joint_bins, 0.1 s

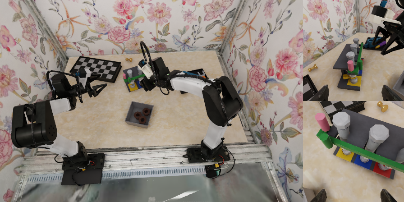R joints 35 99 68 -11 -4 -6, 381 -19 144, 55 48 -69, 66 -75 0, 70. L joints 10 87 35 38 69 18, 355 206 200, 50 -86 -9, -86 -50 -9, 69. Camera -183 -39 834, 53 0 -85, -5 -100 -3

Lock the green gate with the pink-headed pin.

128 127 127 128 128 128 190 128 128 128 128 128 128 190
